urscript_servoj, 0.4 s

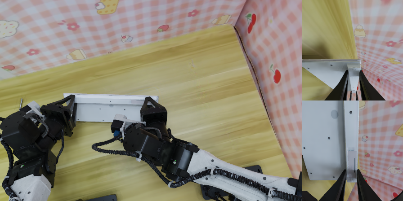R joints 57 82 36 -2 43 -45, 276 -19 114, 84 4 -54, 54 -12 83, 24. L joints 11 70 25 6 32 -76, 326 202 112, 75 -39 -54, 54 -11 83, 24. Camera 141 0 758, 22 -4 -98, -19 -98 0
servoj([0.9914, 1.4254, 0.6326, -0.0404, 0.7543, -0.7878]) # right
rq_move(190) # right
servoj([0.1841, 1.2217, 0.4432, 0.0975, 0.5515, -1.3220]) # left
rq_move(190) # left

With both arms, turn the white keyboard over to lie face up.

servoj([1.0402, 1.3941, 0.5392, 0.2748, 0.9235, -0.9478]) # right
rq_move(255) # right
servoj([0.2143, 1.1741, 0.3485, 0.4054, 0.6395, -1.3670]) # left
rq_move(255) # left
